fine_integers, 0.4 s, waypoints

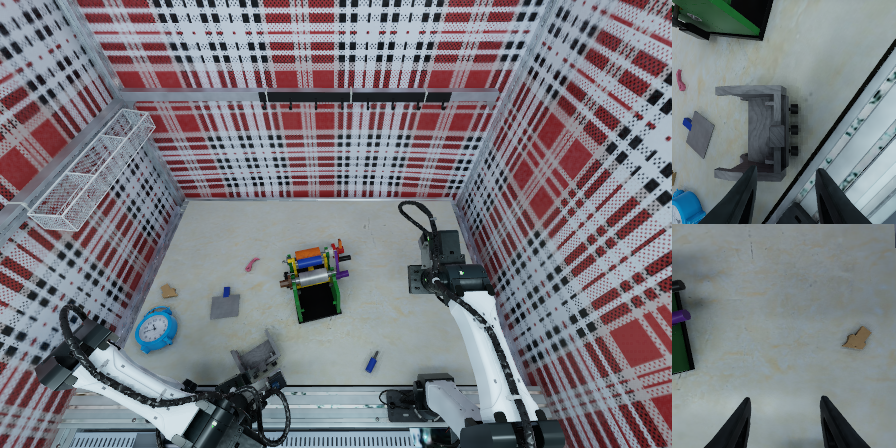R 256 -298 202, 50 1 -87, 1 -100 0, 51. L 39 125 93, 64 -16 -75, -72 -48 -51, 42. Camera -124 -71 879, 65 0 -76, 0 -100 0
25595,-29753,20221,-30336,-184,-8048,5051,3900,12468,9340,-23307,14618,-9800,4245

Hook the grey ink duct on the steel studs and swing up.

25579,-29748,20211,-30342,-182,-8041,5132,4449,12608,9671,-22932,14616,-10199,4250
